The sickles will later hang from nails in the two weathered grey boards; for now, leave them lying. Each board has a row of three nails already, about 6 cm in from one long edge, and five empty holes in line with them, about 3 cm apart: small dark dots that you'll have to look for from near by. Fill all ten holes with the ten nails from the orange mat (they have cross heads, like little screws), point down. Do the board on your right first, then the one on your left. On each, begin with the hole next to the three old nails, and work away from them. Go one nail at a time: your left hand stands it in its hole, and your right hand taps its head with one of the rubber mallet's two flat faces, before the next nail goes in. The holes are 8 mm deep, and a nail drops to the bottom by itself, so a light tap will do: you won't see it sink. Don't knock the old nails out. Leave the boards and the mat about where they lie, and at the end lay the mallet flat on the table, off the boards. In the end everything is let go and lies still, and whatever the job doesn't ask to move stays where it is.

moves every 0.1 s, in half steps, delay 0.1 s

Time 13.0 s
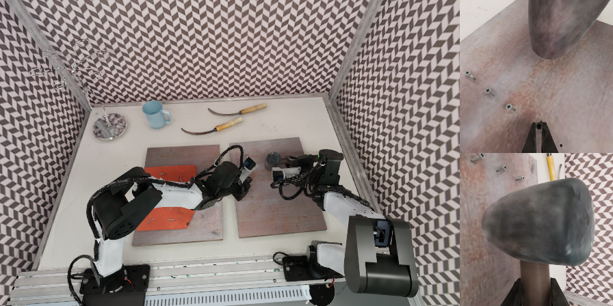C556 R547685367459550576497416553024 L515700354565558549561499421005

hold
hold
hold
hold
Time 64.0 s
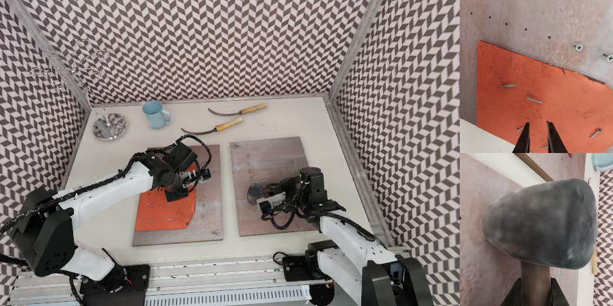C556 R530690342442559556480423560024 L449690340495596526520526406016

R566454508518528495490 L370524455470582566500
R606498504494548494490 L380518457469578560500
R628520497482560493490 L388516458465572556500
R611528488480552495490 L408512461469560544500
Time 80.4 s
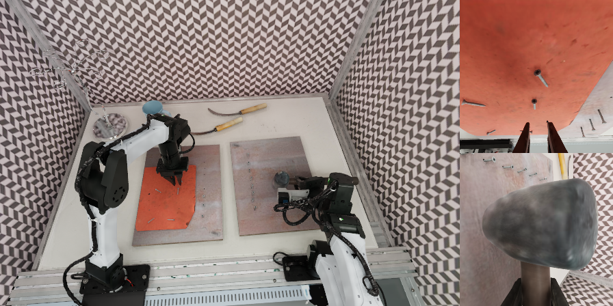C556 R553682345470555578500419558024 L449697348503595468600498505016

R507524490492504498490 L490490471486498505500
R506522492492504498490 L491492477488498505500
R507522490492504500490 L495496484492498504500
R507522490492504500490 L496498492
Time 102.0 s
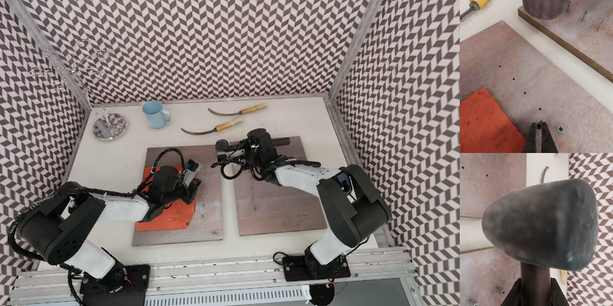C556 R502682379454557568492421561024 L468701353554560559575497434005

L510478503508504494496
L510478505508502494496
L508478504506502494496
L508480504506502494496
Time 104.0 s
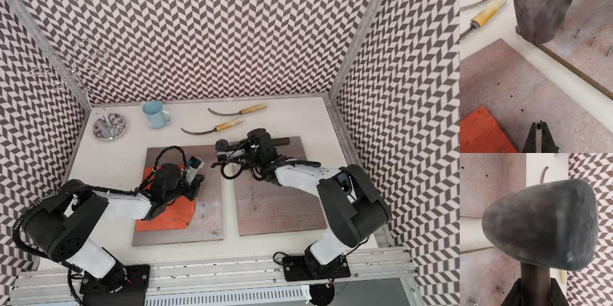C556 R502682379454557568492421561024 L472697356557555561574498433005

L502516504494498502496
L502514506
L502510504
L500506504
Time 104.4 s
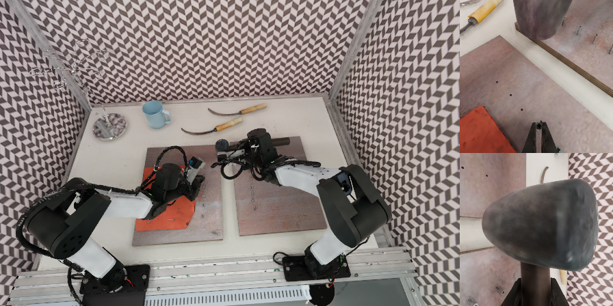C556 R502682379454557568492421561024 L472699356557556560574498433005

hold
hold
hold
hold
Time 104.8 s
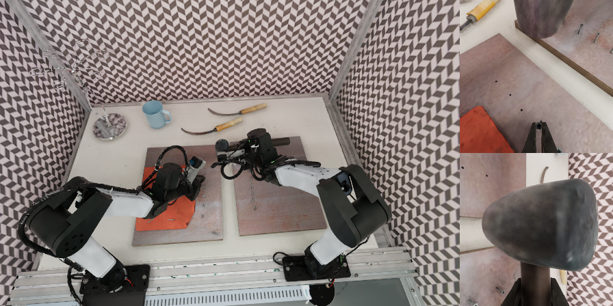C556 R502682379454557568492421561024 L472699356556557560574497433005

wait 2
L502502500
L502506500
L502506502500500502496
L500504504
L500502504
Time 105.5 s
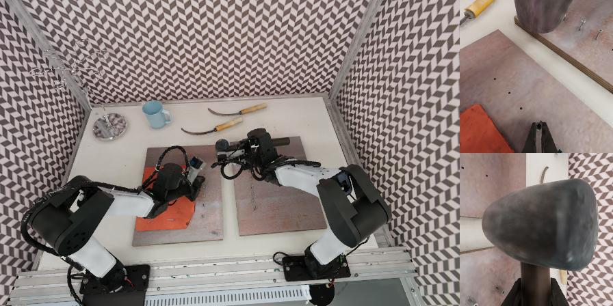C556 R502682379454557568492421561024 L472700356556558559574497433005

L500506502
L500506502500500502496
L500506502
L498508500
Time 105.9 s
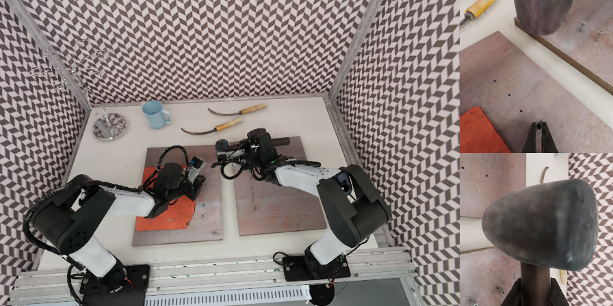C556 R502682379454557568492421561024 L472701357556558559574497433005

L498510500
L498510500
L500510502498500502496
L500506500
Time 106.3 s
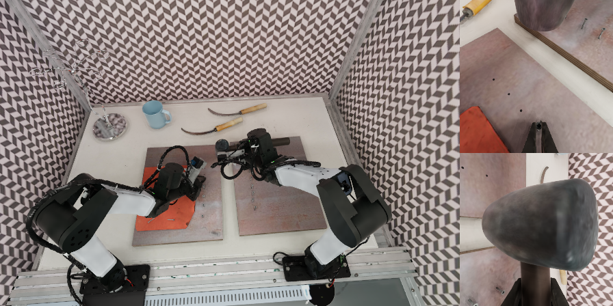C556 R502682379454557568492421561024 L472702357555559559574496433005

hold
hold
hold
L498500500500500502514
L498500500500500502509
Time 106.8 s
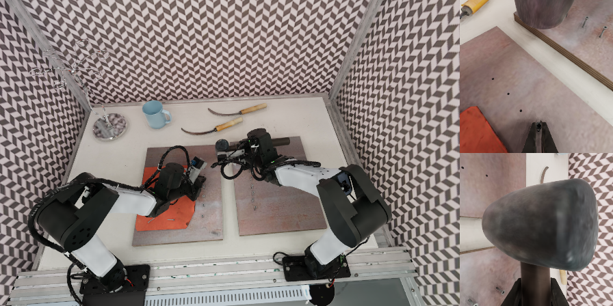C556 R502682379454557568492421561024 L472702357555559559574496433006

L500500500500500502506
hold
hold
hold
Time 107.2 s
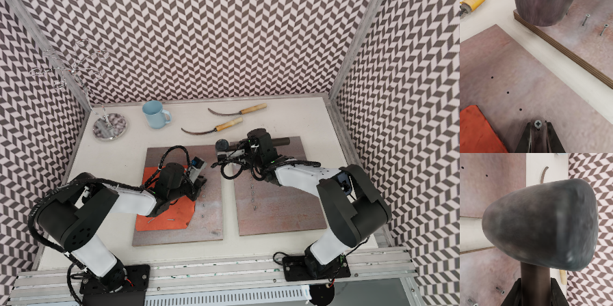C556 R502682379454557568492421561024 L472703357555560558574496433014

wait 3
L490476491
L481454483
L460430458498500504500
L439424437493502510500
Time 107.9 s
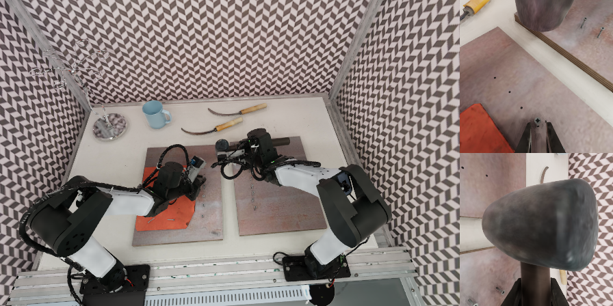C556 R502682379454557568492421561024 L471695356556558559574497433014

R479500485500492500490 L421446413485504521500
R456502471500486500490 L407476401474504529500
R427502450500478500490 L402512394462504538500
R400504430500470498490 L400532392455504546500
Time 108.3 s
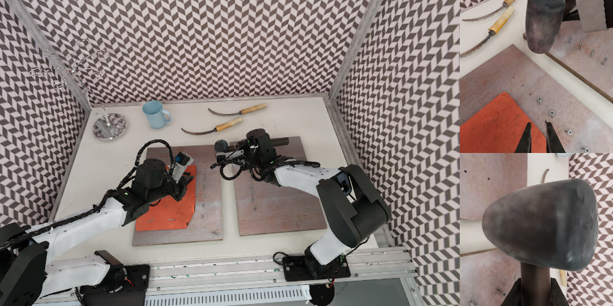C556 R498682377452557566490421560024 L460680345552562559575501433014

R408504433500472498490 L396550394445506555500
R429504446498478498490 L392556396440506563500
R465526474494490496490 L384566397434506568500
R485546489490496491490 L380574393430508570500
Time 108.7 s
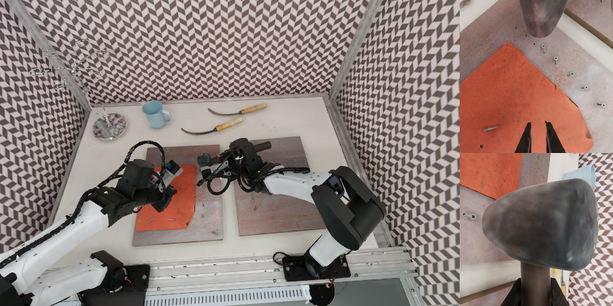C556 R485683366443558558481421559024 L447684334534585541573504432014

R496566496487498487490 L384574397430512566500
R500570496487500487490 L391564400433514558500
R502566494487500487490 L412544417445514545500
R502564494487500487490 L434528434456512534500
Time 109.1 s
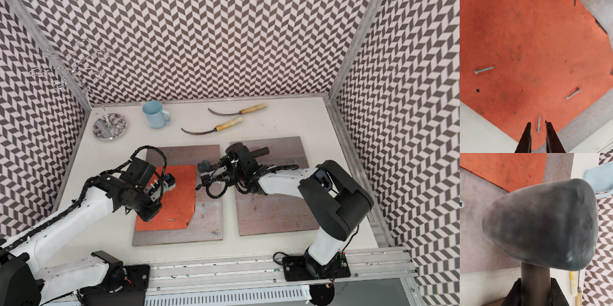C556 R485693366446564555477426563024 L432694322508599511569503428014

R505562490487498485490 L457514454471510520500
R509560486487498485490 L474506468481506513500
R513502485496498494490 L483502477490504507500
R511448487506500502490 L487500481492502506500
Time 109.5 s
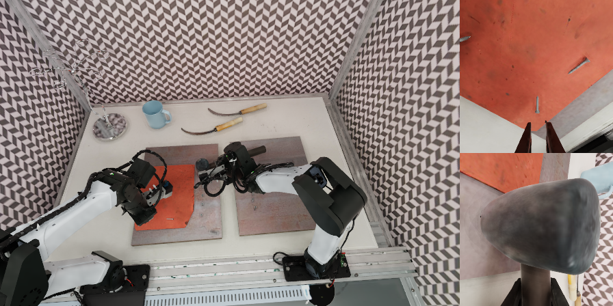C556 R483693368445562555478425563024 L428696319501600503566501425014

R511430489510500505490 L489502483492500504500
R509414490514500509490 L491502483492500504500
R525440515512506505490 L493500486494500504500
R546474537504512500490 L495500490
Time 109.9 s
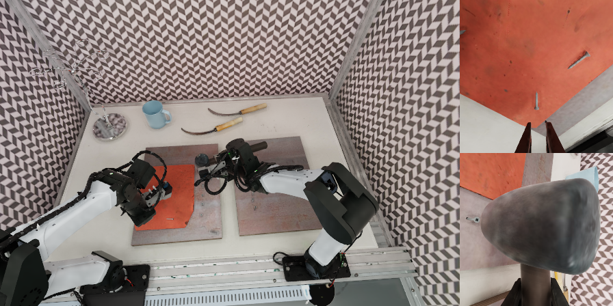C556 R484682368442556559483420558024 L427696317500600501566501425014

R567498562498518496490 L496500494
R580500579498520494490
R568500572498516496490
R555502557498512496490
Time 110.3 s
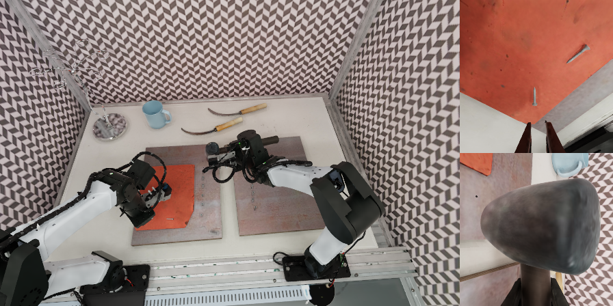C556 R497681381451555568490420559024 L427696317499600499566500425014

R534506534496506498490
R523506523
R509504511
R500502502496496498490
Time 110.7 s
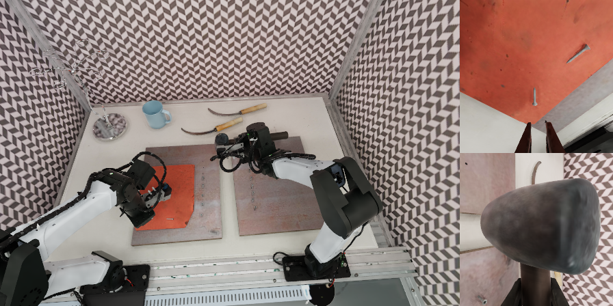C556 R503682386455556570493420559024 L427696317499600499566500425014

R494500496496494498490
R492500496496494498490
R492502496496494498490
R492500496496494498490
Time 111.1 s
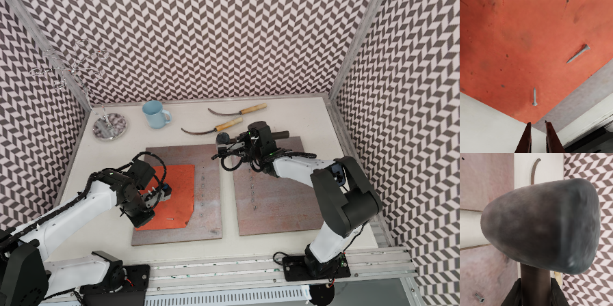C556 R503682387455556570492420560024 L427696317499600499566500425014

R494502496
R496504496
R498506496
R500504498
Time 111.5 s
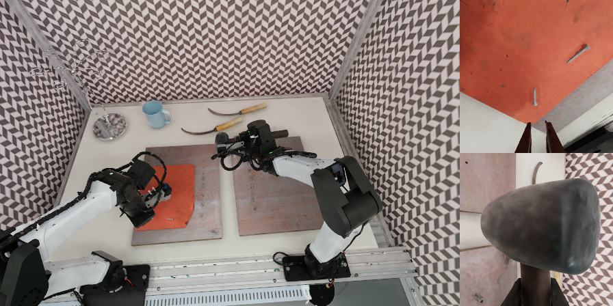C556 R502682386454557568491421560024 L427696317499600499566500425014

hold
hold
hold
hold
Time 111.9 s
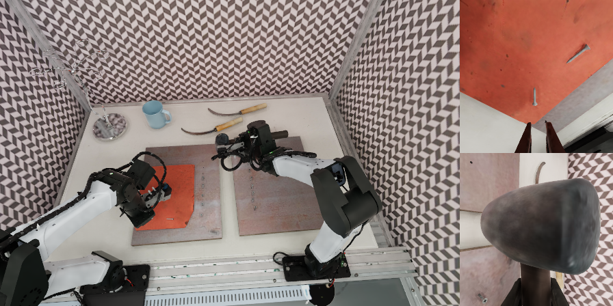C556 R502682386454558567490421561024 L427696317499600499566500425014

L502516506
L504532508
L503546510
L504556506
L502548504
L502536504
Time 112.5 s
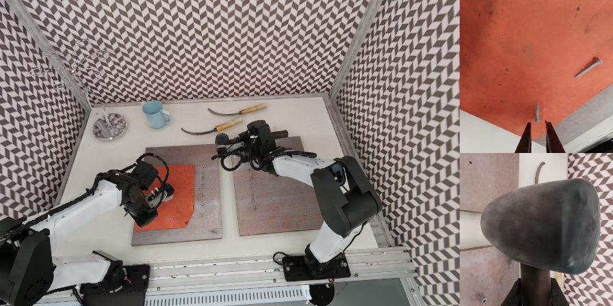C556 R502682386454558567490421561024 L428702319499600499566500425014

L500526502
L500522498
L496518494
L497516490
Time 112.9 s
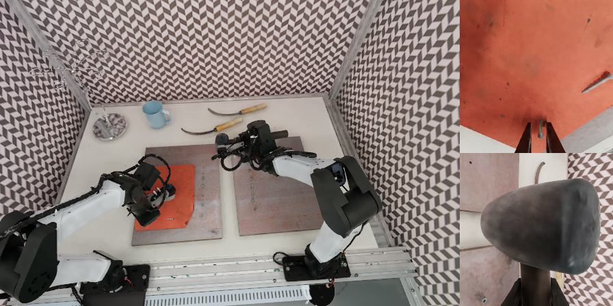C556 R502682386454558567490421561024 L428704320500600501566501425014

L495514488
L495512488494498502500
L495512488494498502500
L495512488494500502500
